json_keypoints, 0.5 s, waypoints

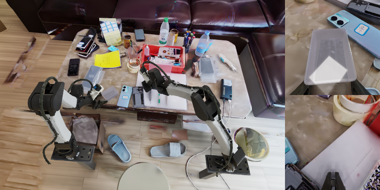R 468 62 34, 54 54 -65, 70 -71 0, 7. L 345 308 14, 53 -65 -54, -77 -64 1, 62. Camera -198 31 944, 53 3 -85, 7 -100 1
{"right": {"points": [403.1, -2.9, 111.7, 458.7, 71.2, 34.2, 477.9, 51.8, 34.2]}, "left": {"points": [281.0, 385.9, 79.0, 313.4, 281.4, 14.9, 376.2, 333.6, 13.7]}}

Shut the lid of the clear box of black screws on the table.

{"right": {"points": [381.0, 18.9, 132.6, 437.2, 96.2, 59.4, 452.0, 82.7, 59.2]}, "left": {"points": [281.7, 385.8, 104.2, 316.9, 283.6, 40.1, 374.5, 331.4, 39.2]}}
